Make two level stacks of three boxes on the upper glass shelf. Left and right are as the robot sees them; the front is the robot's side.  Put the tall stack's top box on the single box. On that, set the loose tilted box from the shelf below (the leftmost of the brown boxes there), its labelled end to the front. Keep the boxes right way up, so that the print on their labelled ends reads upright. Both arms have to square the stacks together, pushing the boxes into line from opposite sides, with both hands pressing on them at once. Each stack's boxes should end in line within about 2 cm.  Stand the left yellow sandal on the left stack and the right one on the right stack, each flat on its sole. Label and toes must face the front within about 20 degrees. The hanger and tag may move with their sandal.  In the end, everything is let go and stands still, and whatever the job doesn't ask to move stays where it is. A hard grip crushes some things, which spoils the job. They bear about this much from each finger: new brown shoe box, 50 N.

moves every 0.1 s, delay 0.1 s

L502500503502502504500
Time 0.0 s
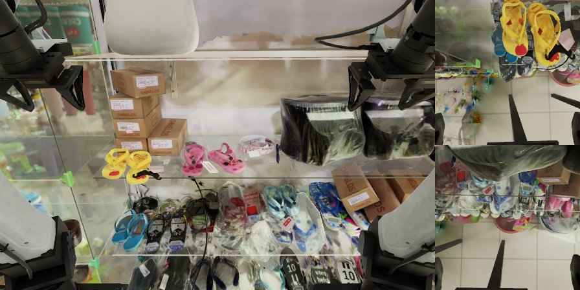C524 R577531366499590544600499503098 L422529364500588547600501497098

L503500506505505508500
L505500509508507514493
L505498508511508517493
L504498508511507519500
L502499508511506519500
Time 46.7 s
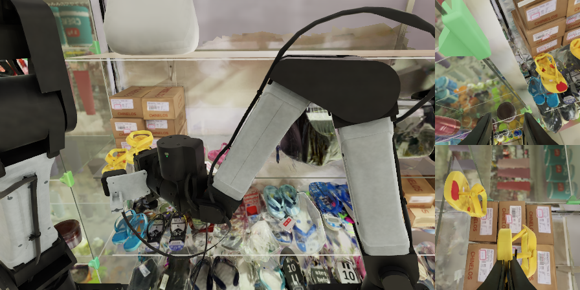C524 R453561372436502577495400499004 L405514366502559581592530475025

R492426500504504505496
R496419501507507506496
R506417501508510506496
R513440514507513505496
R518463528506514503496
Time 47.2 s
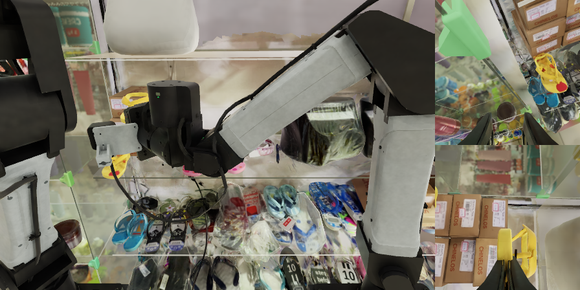C524 R453536373440498580497400495004 L405514366502559581592530475025

R515485539503514501496
R512492547501513500496
R502493548499510501496
R495498547498508500496
R488499545498506501496
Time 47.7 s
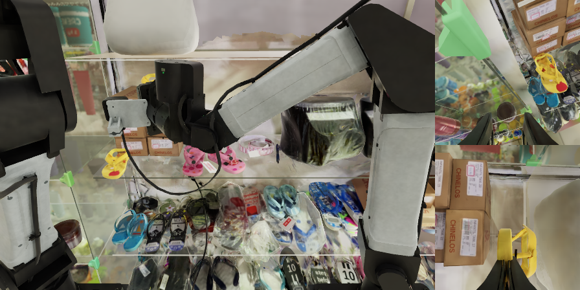C524 R458530388454495589497400493004 L405514366502559581592530475025

R484499543498505502496
R486498530498503503496
R488501526499501503496
R489501525
R490503526499500502496
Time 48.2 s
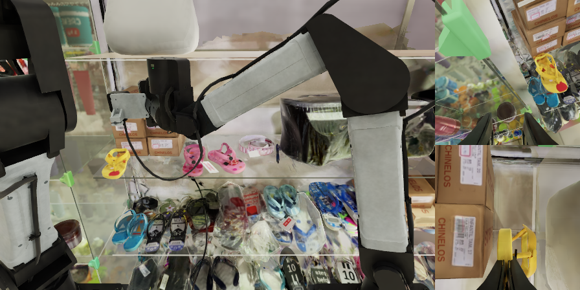C524 R456531402461498592496400496004 L405514366502559581592530475025

R491504522
R491502517
R491502515
R492502515
R492503514
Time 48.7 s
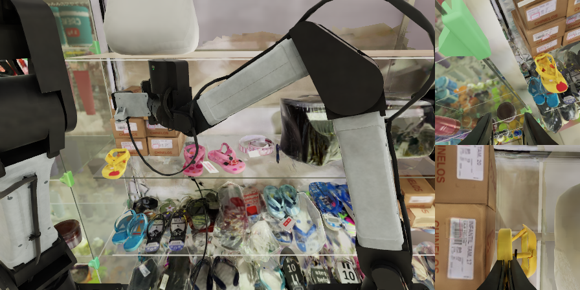C524 R456533409462498593496400496004 L405514366502559581592530475025

R492502513
R492501513
R492502513
R493501511
R493501508
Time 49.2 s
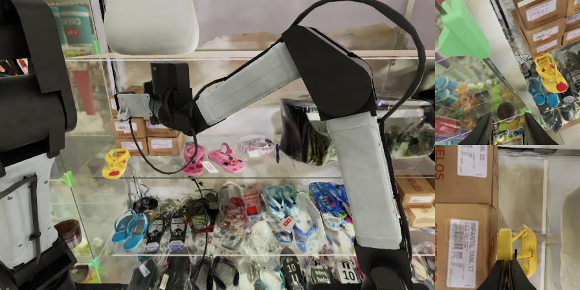C524 R456534413462499593496400497004 L405514366502559581592530475025

R493499506
R493498505
R493498505
R493498505
R495500504
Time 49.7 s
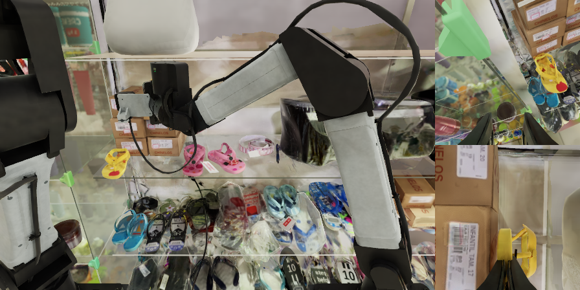C524 R455534414462498592496400497004 L405514366502559581592530475025

R497501503
R498500501
hold
hold
hold
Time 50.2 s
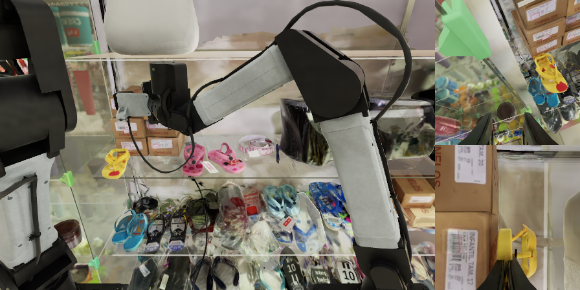C524 R454534415461498592497400497004 L405514366502559581592530475025

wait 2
R502502501499500501496
R503504503
R505506504497501501496
R506509505497501501496
R504508503497501501496
R503506502
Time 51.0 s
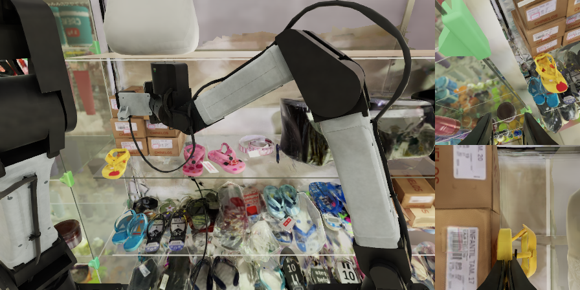C524 R455535416462499592499400498004 L405514366502559581592530475025

R502506500499500500538
R502506500499500499538
R502506500499500499522
R502506500
R502506500
